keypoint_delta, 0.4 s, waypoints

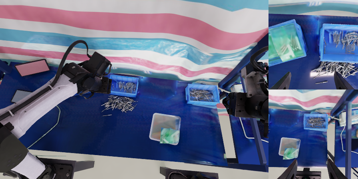R 314 468 160, 3 90 44, 100 0 -5, 52. L -154 653 297, 4 95 31, 99 -1 -10, 73. Camera 763, 0 92 40, 100 0 0

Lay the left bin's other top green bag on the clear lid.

R499490493507498507498496507 L448514540459496537487495487
